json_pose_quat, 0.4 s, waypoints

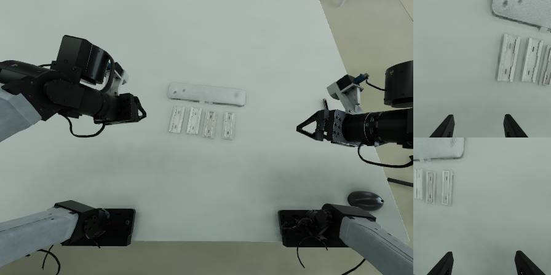R 229 -268 166, 33 36 -87, -1 -92 -38, 65. L 287 208 137, 30 -20 -93, 0 -98 21, 51. Camera 53 -2 564, 36 1 -93, 1 -100 0
{"right": {"position": [0.229, -0.268, 0.166], "rotation": [0.191, -0.967, 0.037, -0.165], "gripper": 0.065}, "left": {"position": [0.287, 0.208, 0.137], "rotation": [0.103, 0.983, 0.017, 0.152], "gripper": 0.051}}

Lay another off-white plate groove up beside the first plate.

{"done": true}
